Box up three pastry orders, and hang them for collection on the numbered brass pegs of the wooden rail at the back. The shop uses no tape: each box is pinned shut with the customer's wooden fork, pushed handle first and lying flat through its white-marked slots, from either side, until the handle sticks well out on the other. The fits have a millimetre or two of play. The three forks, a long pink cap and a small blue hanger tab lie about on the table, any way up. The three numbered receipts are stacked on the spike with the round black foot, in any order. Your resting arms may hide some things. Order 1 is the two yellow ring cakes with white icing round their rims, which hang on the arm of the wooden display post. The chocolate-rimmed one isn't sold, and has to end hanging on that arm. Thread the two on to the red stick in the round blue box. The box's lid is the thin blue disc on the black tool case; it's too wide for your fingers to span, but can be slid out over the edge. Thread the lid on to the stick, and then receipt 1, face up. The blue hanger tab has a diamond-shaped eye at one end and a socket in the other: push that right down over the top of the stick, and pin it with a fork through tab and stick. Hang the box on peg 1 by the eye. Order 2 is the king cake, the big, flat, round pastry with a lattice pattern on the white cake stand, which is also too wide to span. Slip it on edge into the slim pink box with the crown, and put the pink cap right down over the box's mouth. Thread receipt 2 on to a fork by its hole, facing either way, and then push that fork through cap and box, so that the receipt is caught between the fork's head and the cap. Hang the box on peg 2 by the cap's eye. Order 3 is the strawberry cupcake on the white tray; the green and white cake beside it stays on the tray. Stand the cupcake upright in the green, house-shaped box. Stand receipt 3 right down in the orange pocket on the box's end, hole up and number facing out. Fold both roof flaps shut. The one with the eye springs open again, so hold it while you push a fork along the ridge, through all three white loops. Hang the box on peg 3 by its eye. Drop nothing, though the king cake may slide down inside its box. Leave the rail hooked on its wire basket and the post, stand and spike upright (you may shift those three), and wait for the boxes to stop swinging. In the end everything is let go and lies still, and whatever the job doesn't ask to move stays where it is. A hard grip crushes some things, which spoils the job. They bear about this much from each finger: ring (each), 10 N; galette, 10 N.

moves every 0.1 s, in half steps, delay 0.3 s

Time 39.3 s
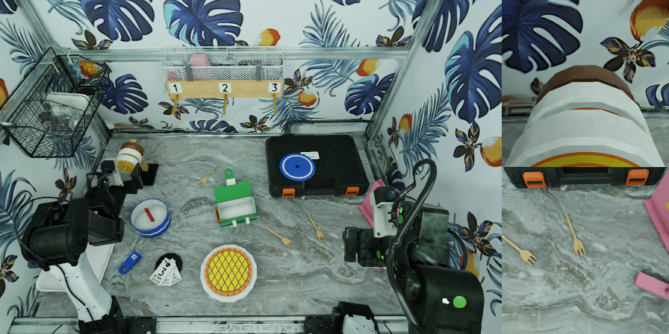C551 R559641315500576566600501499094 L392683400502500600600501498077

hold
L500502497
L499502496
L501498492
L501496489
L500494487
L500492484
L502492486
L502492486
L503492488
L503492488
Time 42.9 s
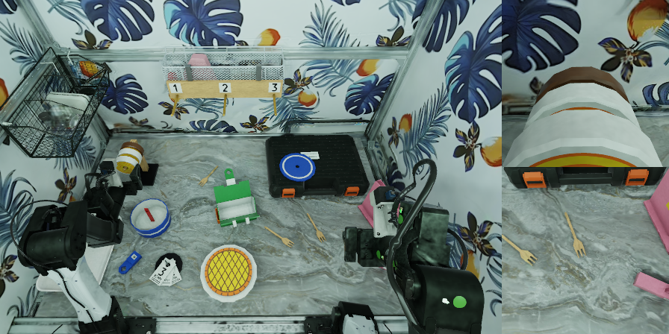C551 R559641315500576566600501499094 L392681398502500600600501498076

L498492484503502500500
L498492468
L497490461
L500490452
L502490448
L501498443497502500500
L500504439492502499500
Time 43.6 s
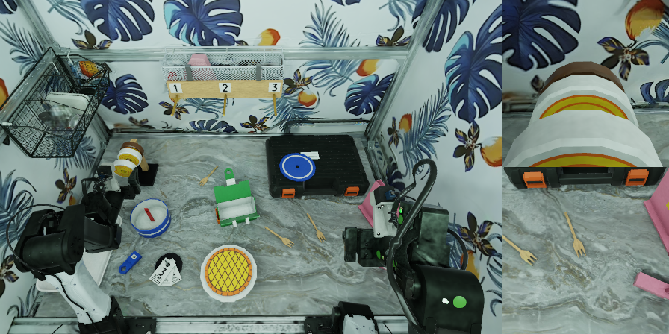C551 R559641315500576566600501499094 L392681392503500600600501497076

L498516453475500497500
L498532466458498495500
L506530475446498497500
L509536475438496498500
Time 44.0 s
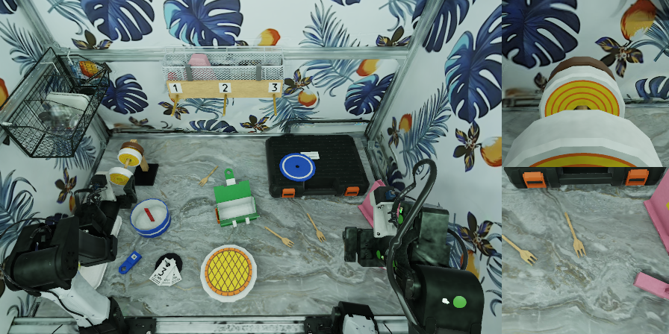C551 R559641315500576566600501499094 L392679383503501600600500497076

L513542477432498501500
L516552475427498501500
L522568470423498502500
L523574464421498504500
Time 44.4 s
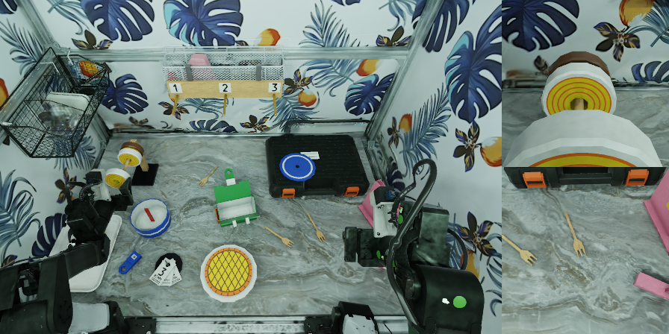C551 R559641315500576566600501499094 L393673379502516599600499498076

L520570461421498504500
L519564460424498504500
L519554460425498505500
L521556455425498505500
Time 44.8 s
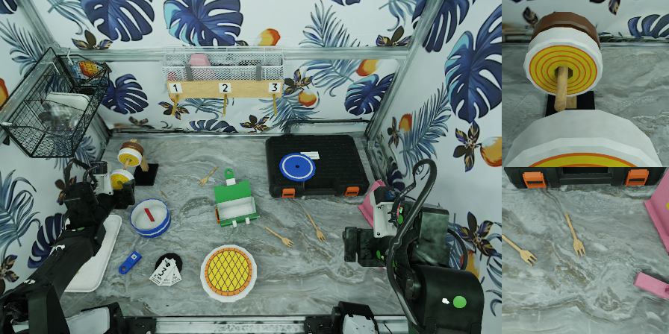C551 R559641315500576566600501499094 L397677377503545589600498497076

L520558454423498505500
L519556450423498505500
L517550448424498507500
L518546445425498505500
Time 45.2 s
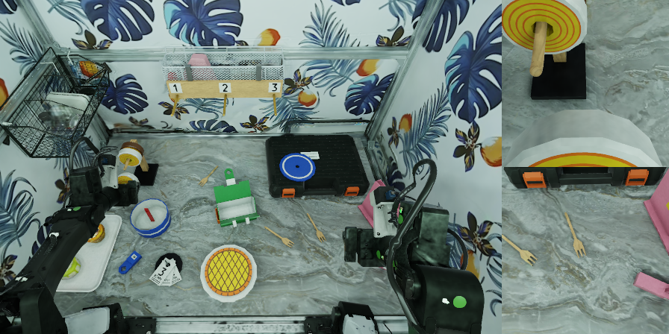C551 R559641315500576566600501499094 L401678374504567574600498497076

L518542442425500505500
L518538442425500505500
L518534442424500507500
L518532440424500507500
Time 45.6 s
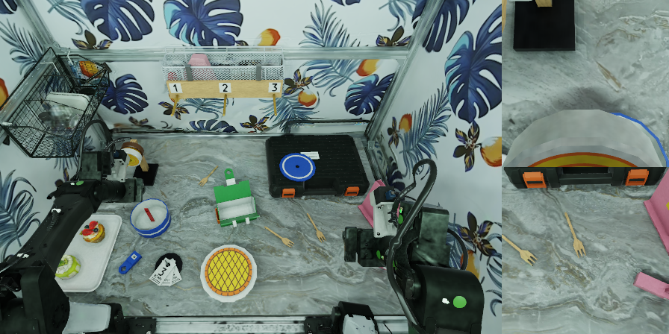C551 R559641315500576566600501499094 L404681372504586551600498497076

L517530438424500507500
L518530435424500507500
L513532452439500507500
L510534464454500506500
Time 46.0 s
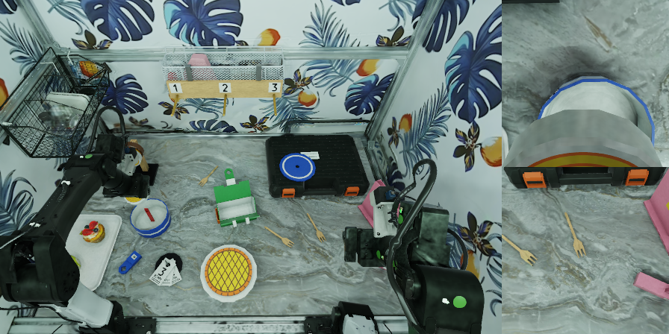C551 R559641315500576566600501499094 L408683371504596526600497496076

L505532473467500506500
L503524478474500505500
L502524480479502506500
L501526479479502506500
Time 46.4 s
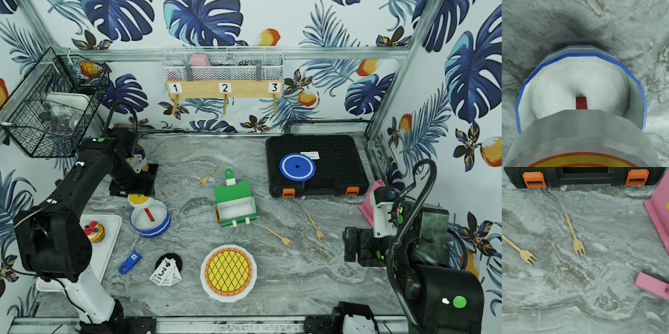C551 R559641315500576566600501499094 L410686370504600508600497497076

L501530479479502506500
L501534479479502506500
L500534474479502506500
L499532470479502506500
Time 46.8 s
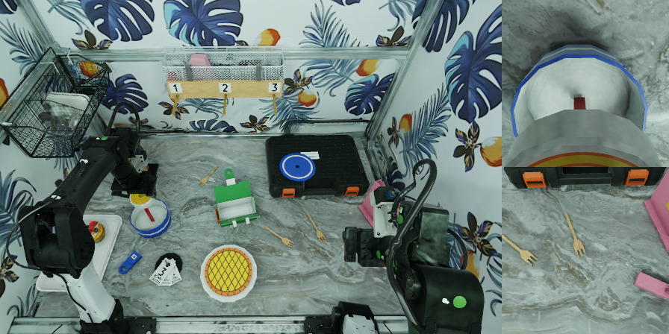C551 R559641315500576566600501499094 L411687370504600507600497497076

L500530467479502506500
L498528466479502506500
L498524468479502506500
L499522470479502506500
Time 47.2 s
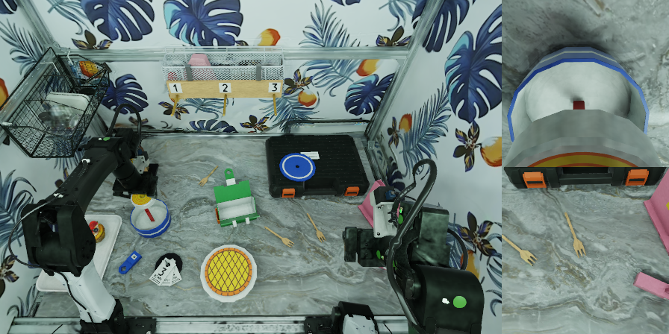C551 R559641315500576566600501499094 L411689371504600506600497497076

L499522470479502506500
L498522471479502506500
L497518474482502506500
L497512477485500504500
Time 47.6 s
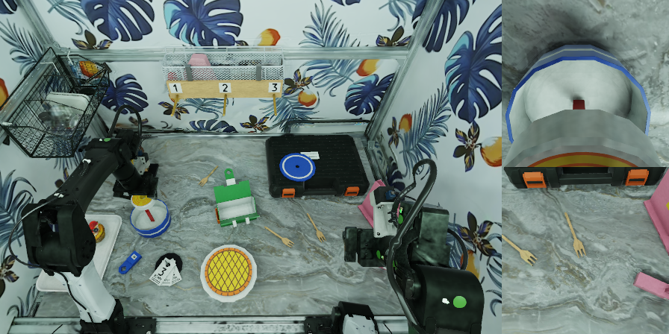C551 R559641315500576566600501499094 L411689370503600506600497497076

L498504484492500503500
L498500491
hold
hold
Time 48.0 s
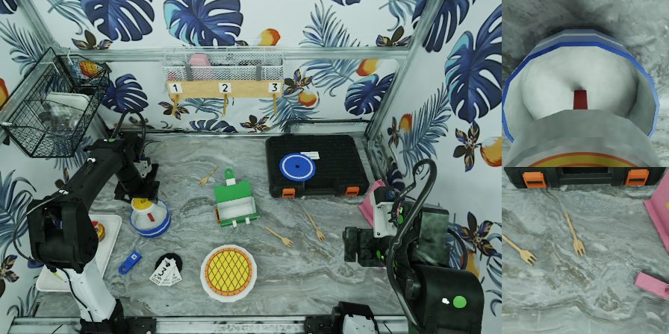C551 R559641315500576566600501499094 L411692367501600498600499496076

hold
hold
L501502502
L501506504503500498500
